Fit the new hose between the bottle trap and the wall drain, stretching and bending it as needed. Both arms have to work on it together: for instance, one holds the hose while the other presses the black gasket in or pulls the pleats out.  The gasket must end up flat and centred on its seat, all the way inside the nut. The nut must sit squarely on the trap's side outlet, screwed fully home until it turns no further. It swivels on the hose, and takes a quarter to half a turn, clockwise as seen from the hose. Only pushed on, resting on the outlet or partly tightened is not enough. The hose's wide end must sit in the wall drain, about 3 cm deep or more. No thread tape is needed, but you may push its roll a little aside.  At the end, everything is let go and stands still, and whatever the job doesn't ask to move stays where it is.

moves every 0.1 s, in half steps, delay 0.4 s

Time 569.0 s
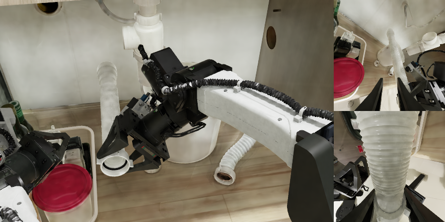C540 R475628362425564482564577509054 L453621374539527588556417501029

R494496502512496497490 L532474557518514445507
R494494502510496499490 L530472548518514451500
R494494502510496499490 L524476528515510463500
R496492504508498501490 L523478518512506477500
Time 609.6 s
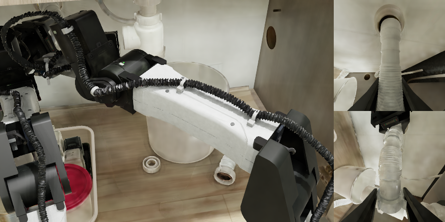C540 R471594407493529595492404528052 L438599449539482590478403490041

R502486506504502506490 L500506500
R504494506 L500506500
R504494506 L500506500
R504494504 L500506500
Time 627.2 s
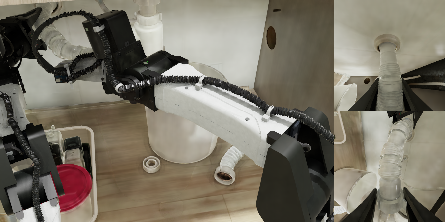C540 R474600412477535591485407532052 L427599455538482591478403490041

R467436487512482529490 L508506501
R467436487514484529490 L508506501
R469436488514486527490 L508506501
R473436490514488527490 L508506501
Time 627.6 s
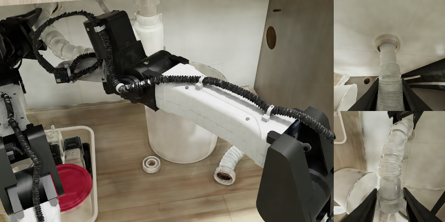C540 R474600412477535591485407533052 L427599455538482591478403490041

R475440492512490525490 L508506501
R476452494510492521490 L508504501
R478464496509494517490 L508504501
R480468499507496517490 L508504501
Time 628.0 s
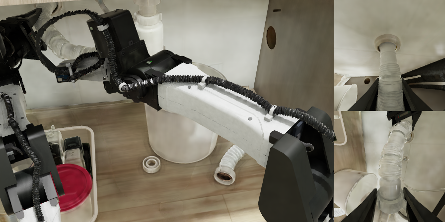C540 R474598412473534590487406531052 L427599455538482591478403490041

R482470499507496515490 L508504501
R482476499505498512490 L508504501
R484480499505498510490 L508504501
R486486499503498508490 L508504501
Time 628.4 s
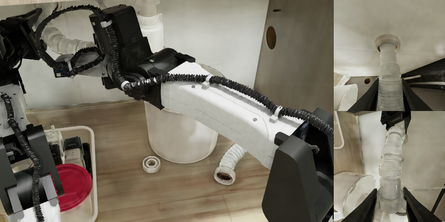C540 R473595412470531590490405529052 L427600455538482591478403490041

R488490501504498506490 L506502500
R492494503 L506502500
R494498504 L506502500
R494502504 L506502500
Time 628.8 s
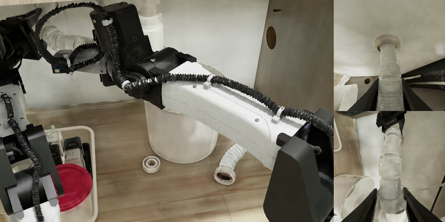C540 R472593411469528591493404528052 L427600455538482591478403490041

R496506504 L504502500
R498510504
R500512504
R500514504
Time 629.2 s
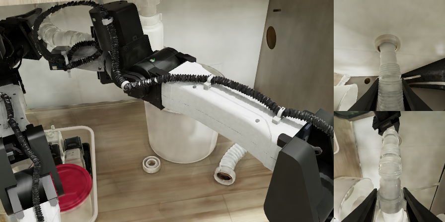C540 R471591411467526591496404526052 L427600455538482591478403490041

R500514504
R500514504
R500512504
R504510506496500502490
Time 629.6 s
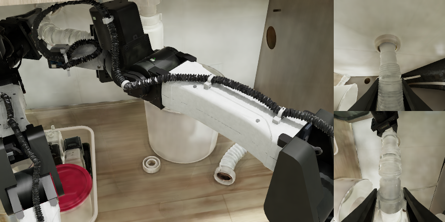C540 R471590411466525591496403525052 L427599455538482591478403490041

R507508511495498508490
R513506513495498512490
R517504515497496516490
R515502515497498512490
R515506511497498508490
R516510507
R516510505
R516512505
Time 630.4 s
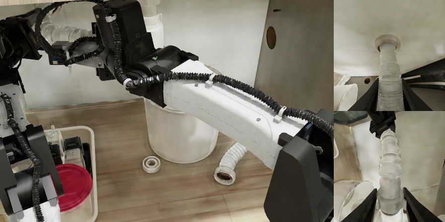C540 R471589412463524590502404527052 L427599455538482591478403490041

R516512505
R516512503
R514512503
R514510501
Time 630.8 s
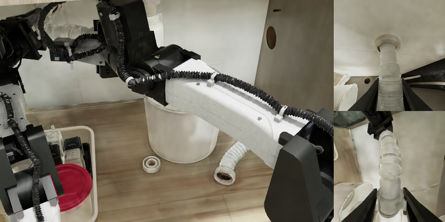C540 R471589413462524589503404527052 L427599455538482591478403490041

R514510501498504496490
R514510501498506496490
R514508501498506494490
R512508501498504494490
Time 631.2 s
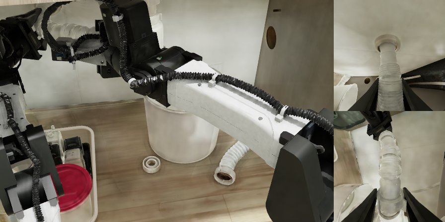C540 R471590413460523589505404527052 L427599455538482591478403490041

R512508501498504494490
R512508501498504494490
R510506499498504494490
R510506499498504494490
